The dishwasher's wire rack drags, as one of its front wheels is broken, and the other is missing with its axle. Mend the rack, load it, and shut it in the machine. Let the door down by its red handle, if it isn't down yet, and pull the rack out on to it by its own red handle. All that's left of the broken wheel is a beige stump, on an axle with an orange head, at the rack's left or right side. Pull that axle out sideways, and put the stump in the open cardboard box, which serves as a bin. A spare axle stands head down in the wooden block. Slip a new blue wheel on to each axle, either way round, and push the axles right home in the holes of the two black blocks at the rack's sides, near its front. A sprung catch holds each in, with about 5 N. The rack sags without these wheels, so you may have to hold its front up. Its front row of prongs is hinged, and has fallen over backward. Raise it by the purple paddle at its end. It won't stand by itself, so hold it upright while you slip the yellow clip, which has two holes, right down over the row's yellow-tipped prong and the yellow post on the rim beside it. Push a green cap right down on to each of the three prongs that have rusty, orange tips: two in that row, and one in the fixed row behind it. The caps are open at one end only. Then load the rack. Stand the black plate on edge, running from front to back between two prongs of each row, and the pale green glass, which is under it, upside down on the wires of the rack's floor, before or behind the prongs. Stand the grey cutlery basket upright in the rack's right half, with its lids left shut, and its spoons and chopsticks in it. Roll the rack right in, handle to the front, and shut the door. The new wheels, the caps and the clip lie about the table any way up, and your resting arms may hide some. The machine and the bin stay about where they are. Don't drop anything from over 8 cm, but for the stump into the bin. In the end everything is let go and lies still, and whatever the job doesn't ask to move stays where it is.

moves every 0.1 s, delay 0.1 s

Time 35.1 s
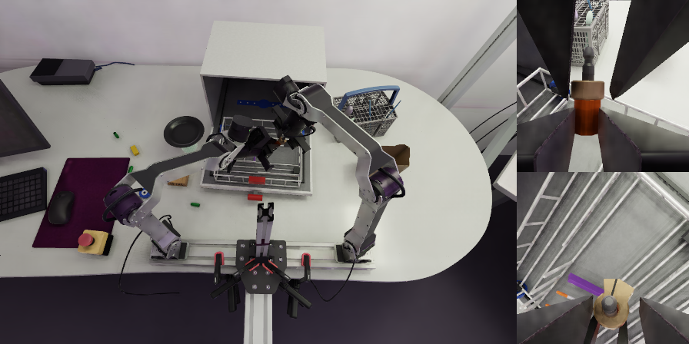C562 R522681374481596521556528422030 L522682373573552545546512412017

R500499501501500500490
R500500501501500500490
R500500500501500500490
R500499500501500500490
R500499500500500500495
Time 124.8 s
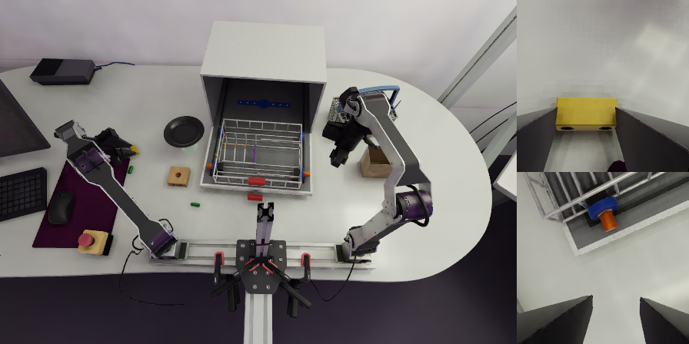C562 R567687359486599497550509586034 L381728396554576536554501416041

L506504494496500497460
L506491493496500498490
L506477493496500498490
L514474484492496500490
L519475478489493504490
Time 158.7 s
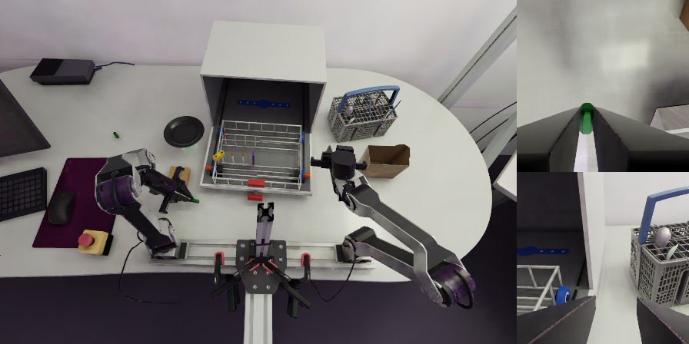C562 R566686373505536593600503493029 L447720342561579491526490596011

L504490514516514504490
L504490513516514504490
L503490515516515505490
L503490515516515505490
L504490515516514504490
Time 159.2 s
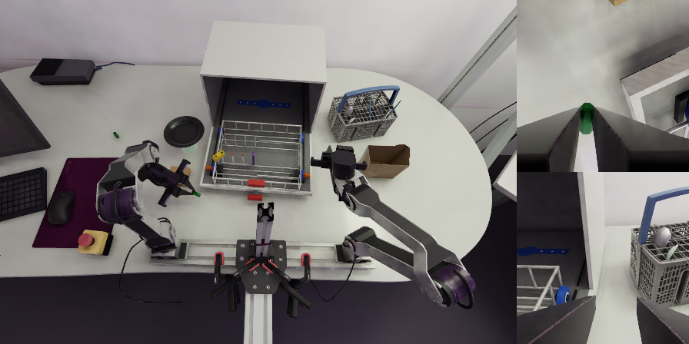C562 R566686373505536593600503493029 L449716348555583498549470582011

L504490515516514504490
L504490514516514504490
L504490515516514504490
L504490514516514504490
L504490515516514504490
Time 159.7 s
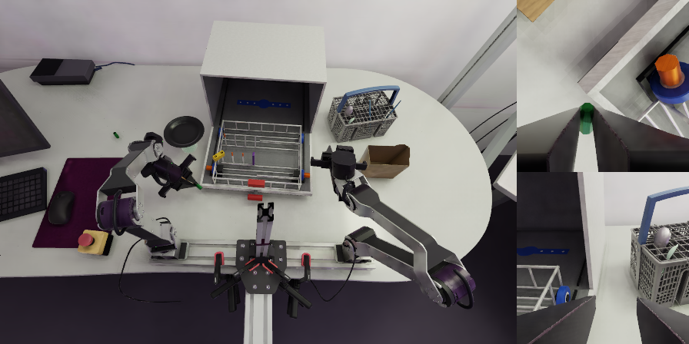C562 R566686373505536593600503493029 L451712353552585506566455560011

L504490514516514504490
L504489515516514504490
L504489514516513504490
L504490515516513504490
L504490514515514504490
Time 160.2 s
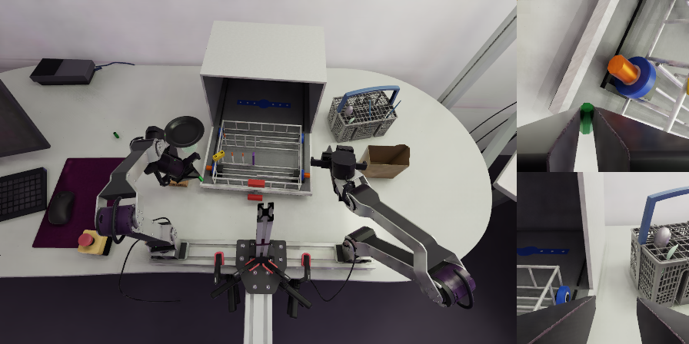C562 R566686373505536593600503493029 L454708360550585518580447527011

L505490514515514504490
L506489515515513504490
L507489515516514504490
L508489516516514503490
L508489516515514503490
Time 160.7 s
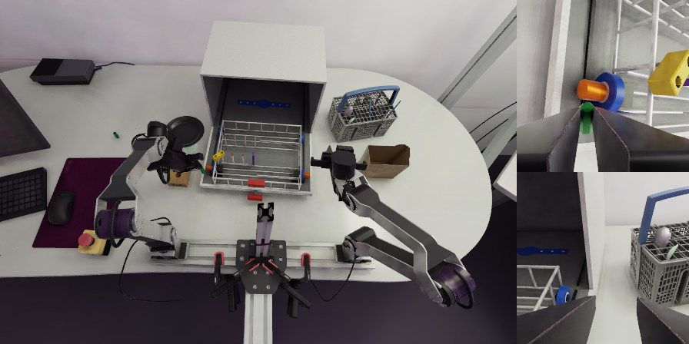C562 R566686373505536593600503493029 L456705365550582526586449496011

L509488517515514503490
L510488518515514502490
L512488518514515502490
L512490518514515503490
L514489519514515503490
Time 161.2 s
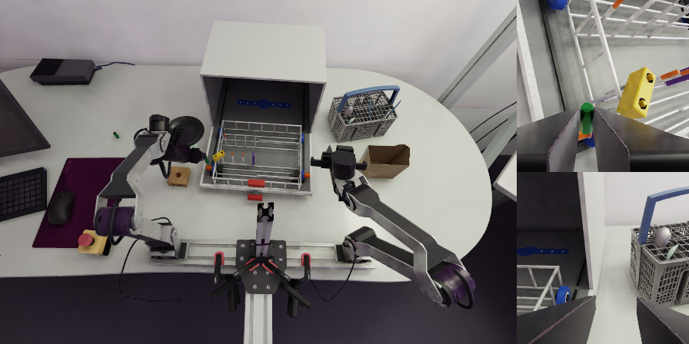C562 R566686373505536593600503493029 L460699373554577534583458463011

L514489519514514502490
L515489520514515502490
L516489520513515502490
L516489521513515502490
L516488521514515502490
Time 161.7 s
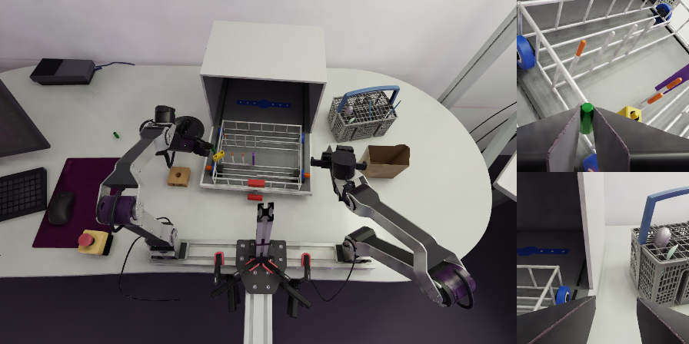C562 R566686373505536593600503493029 L466695381560571537571474435011

L515490520513514502490
L513491517510512502490
L511493513508509502490
L508495508505505501490
L507495506504505500490
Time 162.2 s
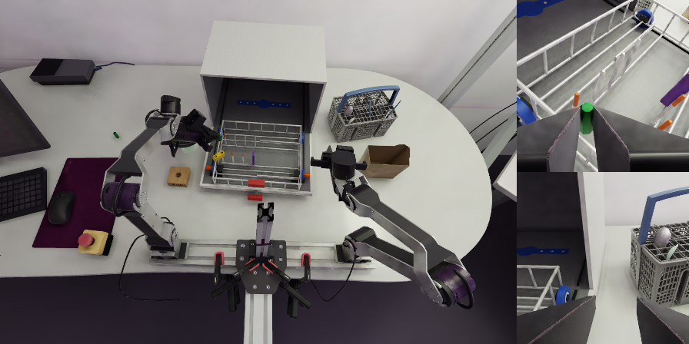C562 R566686373505536593600503493029 L472691388565567537557490419011

L507495507504505500490
L506495508505505501490
L507495507505505501490
L507495507505505501490
L507495507505505501490
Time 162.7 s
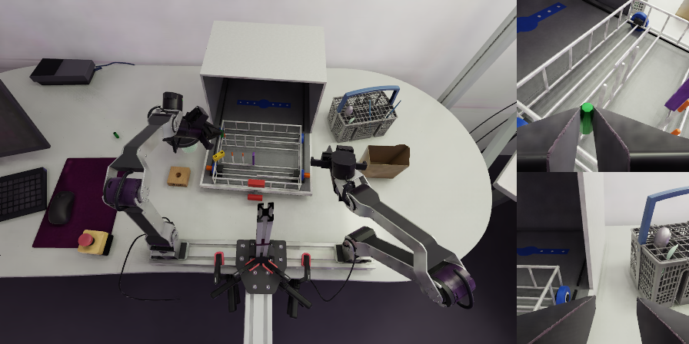C562 R566686373505536593600503493029 L473690391567565537551496414011

L505496505503504500490
L504497503
L503498501
L502498500
L502498500
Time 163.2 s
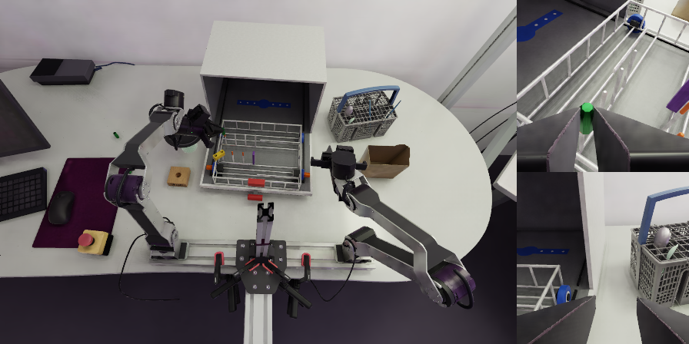C562 R566686373505536593600503493030 L475689392568564536548499412011

L502498500
L502498500
L502498500
L502498500
L501498500
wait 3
L501498502
L501497504502500500490
L501498503
hold
L500504500
L500506500
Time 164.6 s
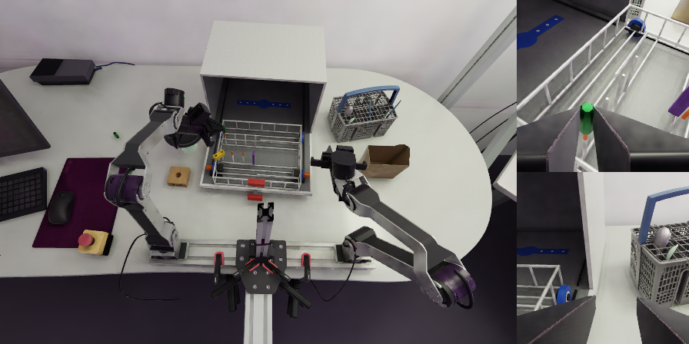C562 R566686373505536593600503493030 L475688393568563537547501412011

L500507500
L500510499
L500511499
L500510498
L500507499
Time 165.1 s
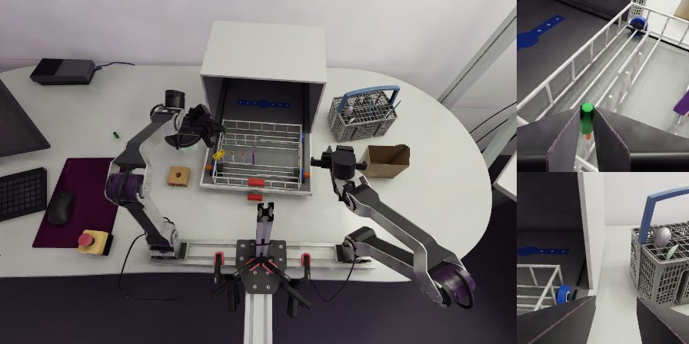C562 R566686373505536593600503493030 L475690394568563538547502412011

L500505499
L500503499
L500502499
L500502499
L500502499
L499502499
L499502499
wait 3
L500508500
L500514500
L500512500
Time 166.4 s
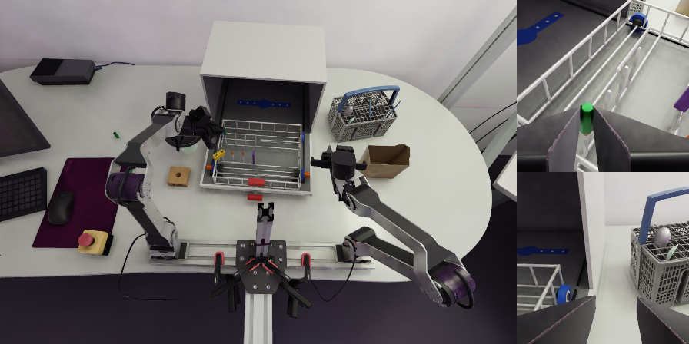C562 R566686373505536593600503493030 L475692394568563538547502412011

L500507499
L500502500499500499517
L500500500500500499517
L500500500500500500514
hold
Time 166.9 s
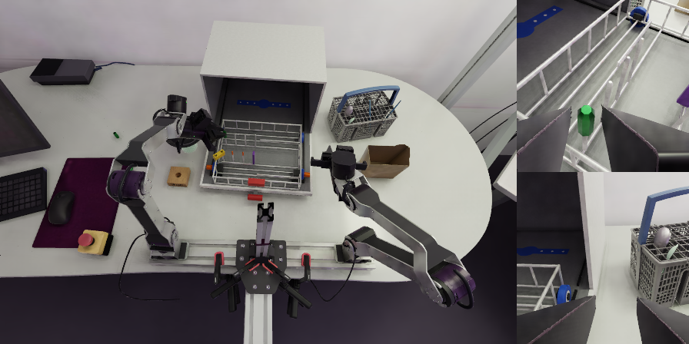C562 R566686373505536593600503493030 L475695393568563537547501412027

hold
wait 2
L496486499
L492473497499499500500
L480475497497496503500
L470481498496493506500
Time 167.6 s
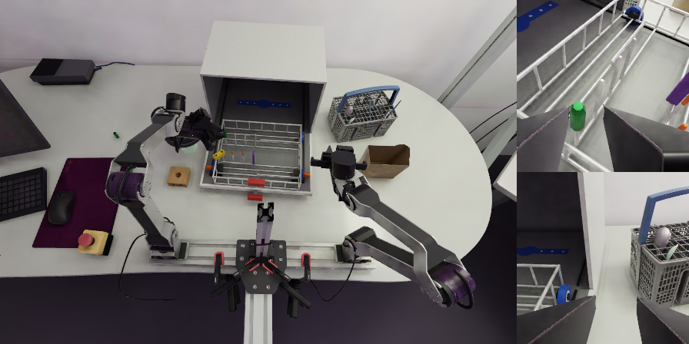C562 R566686373505536593600503493030 L474692391568565534547497412027

L463496497491490509500
L461503496489489510500
L471503498493492507500
L471505498493491507500
L466508497490490508500
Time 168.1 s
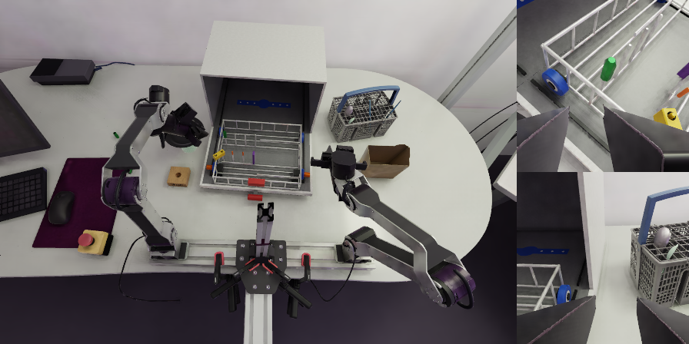C562 R566686373505536593600503493030 L459690390553578534560494420027

L472506497492492506500
L471505498492491507500
L466507496490490509500
L471505498492492506500
L471506498491491506500
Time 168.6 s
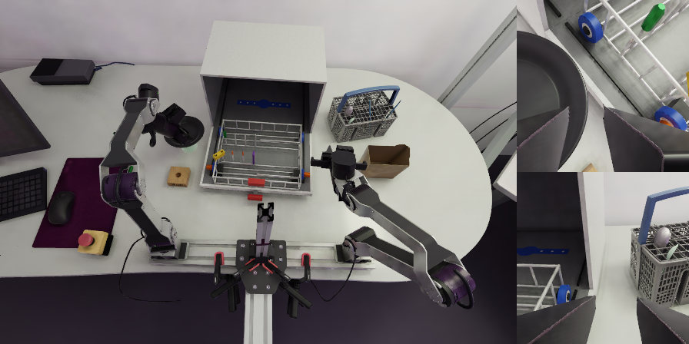C562 R566686373505536593600503493030 L445694388538588528572491431027

L466509496489490508500
L472507497492492507500
L471508497492491507500
L467510495490490508500
L471508497491491506500
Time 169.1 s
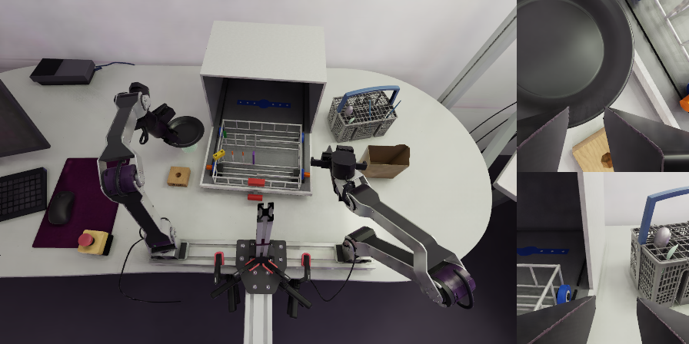C562 R566686373505536593600503493030 L431698386523596519582492443027

L471510497491491506500
L467512496490490508500
L472510496491492507500
L472511496491491506500
L467513496490490508500
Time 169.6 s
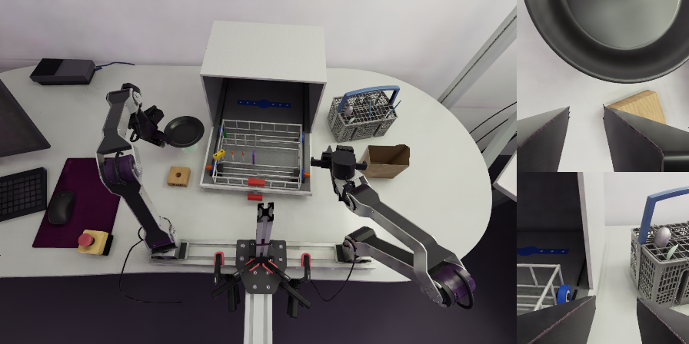C562 R566686373505536593600503493030 L418702384509599506590494457027

L471512496491492507500
L471513496491492506506
L468513495490490507506
L471511496491491507500
L471512495491491506500
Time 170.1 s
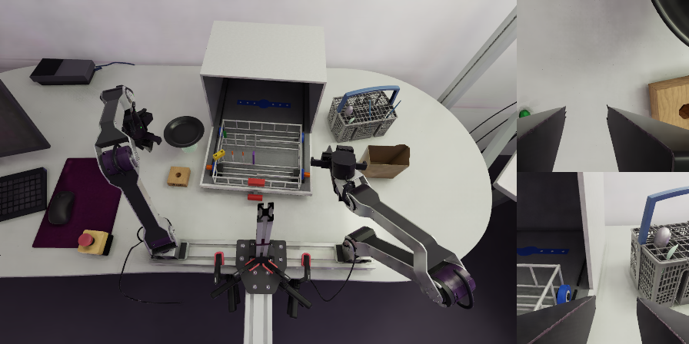C562 R566686373505536593600503493030 L403708382496600491596501471033

L472512496491491507500
L471512496491492507500
L483509498494496503500
L486507498496496503500
L486505497496495503500
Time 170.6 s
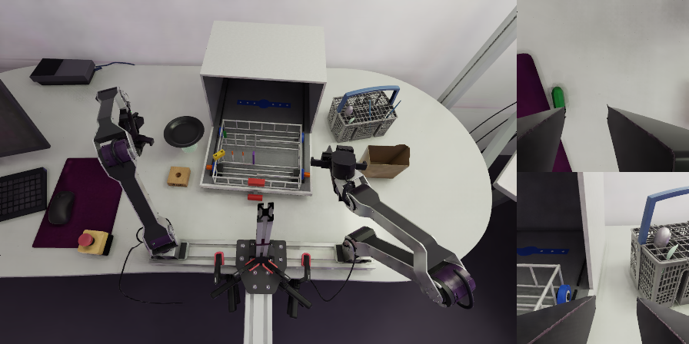C562 R566686373505536593600503493030 L393713381489597478598507481033

L486505497496495503500
L487505498496496503500
L490504498497497503500
L491503499497498502500
L491503499497497502500
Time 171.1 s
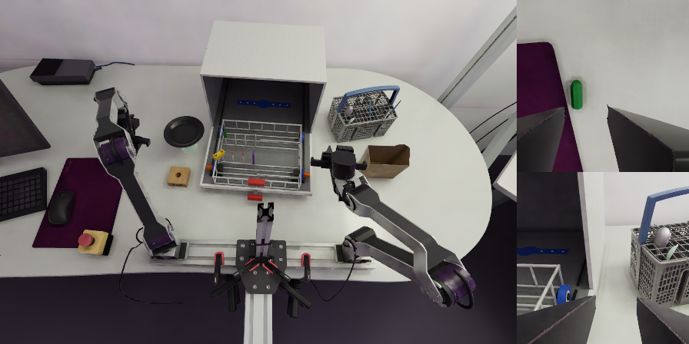C562 R566686373505536593600503493030 L388715380485595472598511486033

L491503499498497502500
L491504498498498502500
L494502498
L497501499
hold
